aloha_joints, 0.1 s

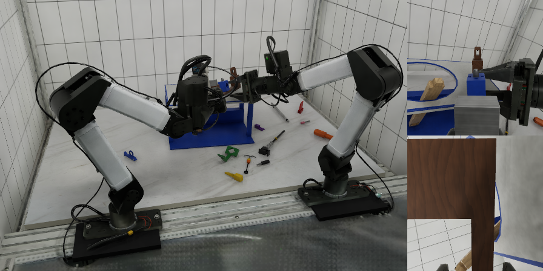R joints 25 73 42 13 -18 91, 346 -87 220, 69 66 -30, -30 -11 -95, 40. L joints -70 68 32 36 -41 -15, 222 4 266, 87 -50 0, -48 -84 26, 24. Camera -759 259 685, 85 -19 -49, -22 -98 0
[-1.226, 1.189, 0.556, 0.637, -0.715, -0.260, 0.26, 0.437, 1.271, 0.729, 0.228, -0.319, 1.591, 0.44]

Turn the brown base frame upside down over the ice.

[-1.226, 1.189, 0.556, 0.637, -0.715, -0.260, 0.00, 0.434, 1.270, 0.721, 0.229, -0.322, 1.594, 0.44]
